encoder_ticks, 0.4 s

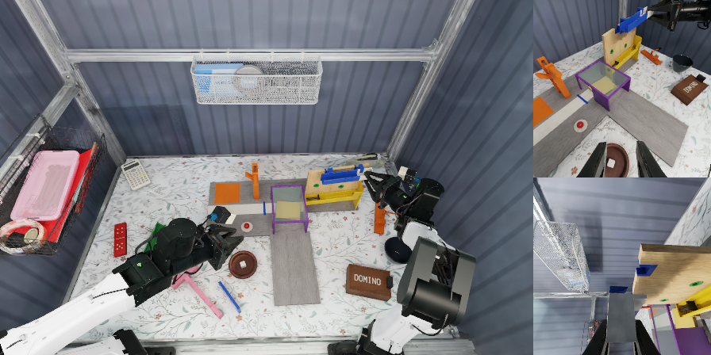R joints -25 96 53 29 -57 73, 445 -359 230, 84 53 -11, -6 -12 -99, 19. L joints -46 63 47 -11 4 1, 244 35 249, 57 -69 -44, -76 -65 4, 25. Camera -113 -45 925, 63 0 -78, -2 -100 -1
1763,3146,2646,2383,1402,2883,19,1525,2766,2580,1923,2094,2059,25

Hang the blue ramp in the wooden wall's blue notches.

1761,3155,2646,2403,1408,2888,0,1525,2766,2580,1923,2094,2059,25
